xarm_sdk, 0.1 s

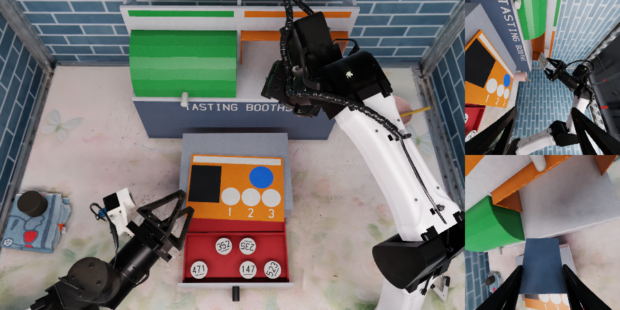R 435 -94 291, 55 20 -81, -21 -90 -37, 59. L 206 88 270, 78 -62 4, -1 5 100, 81. Camera 2 -4 867, 45 1 -89, 1 -100 -1
right.set_servo_cartesian([434.7, -94.2, 291.1, -155.5, -26.9, -24.9])
right.set_gripper_position(536)
left.set_servo_cartesian([205.6, 88.0, 269.6, 87.7, 1.5, 51.6])
left.set_gripper_position(736)

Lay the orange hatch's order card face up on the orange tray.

right.set_servo_cartesian([407.0, -70.1, 265.4, -155.3, -14.2, -22.4])
right.set_gripper_position(505)
left.set_servo_cartesian([207.6, 109.9, 255.6, 89.6, -1.5, 44.4])
left.set_gripper_position(737)
